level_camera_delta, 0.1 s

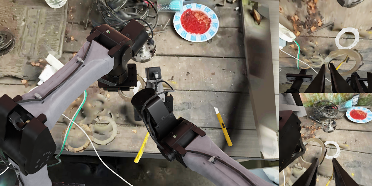R 24 682 252, -16 65 74, 99 10 13, 36. L -58 693 274, 0 100 -1, 100 0 3, 14. Camera 811, 0 94 35, 100 0 0

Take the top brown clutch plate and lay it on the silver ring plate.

R496489506503502503499 L500500500500500500486
